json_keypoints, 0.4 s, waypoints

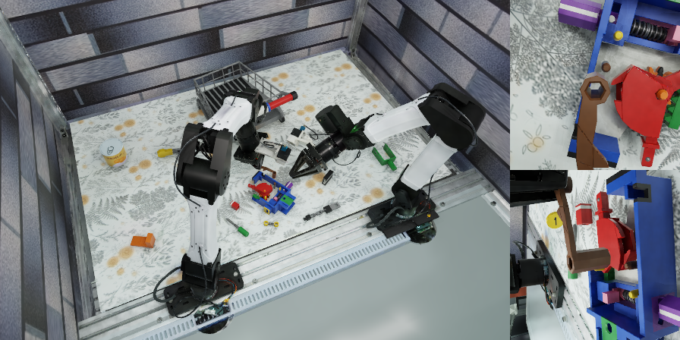R 189 -38 85, -6 89 -45, 17 -44 -88, 20. L 256 48 89, -14 -21 -97, -69 72 -5, 10. Camera -344 303 955, 55 -22 -81, -38 -92 0
{"right": {"points": [196.1, -145.1, 138.6, 185.7, -29.4, 102.2, 192.4, -46.9, 66.8]}, "left": {"points": [273.0, 72.3, 205.0, 245.6, 58.3, 88.0, 266.0, 36.9, 89.5]}}

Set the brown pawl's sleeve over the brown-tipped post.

{"right": {"points": [196.2, -145.0, 138.9, 185.7, -29.5, 102.2, 192.3, -46.9, 67.2]}, "left": {"points": [272.8, 71.0, 194.6, 241.2, 58.6, 78.8, 258.3, 40.3, 78.8]}}
